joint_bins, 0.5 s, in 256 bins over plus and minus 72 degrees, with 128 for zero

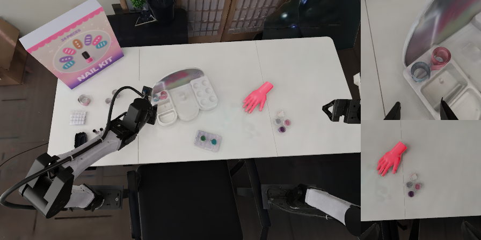R joints -13 77 98 -84 -6 -10, 276 -443 302, 48 2 -88, -1 -100 -2, 92. L joints -36 94 51 -1 -13 -13, 375 178 92, 71 -23 -67, -30 -95 0, 42. Camera 51 46 898, 31 1 -95, 0 -100 -1

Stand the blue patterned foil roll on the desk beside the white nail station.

128 128 128 128 128 128 255 128 128 128 128 128 128 113
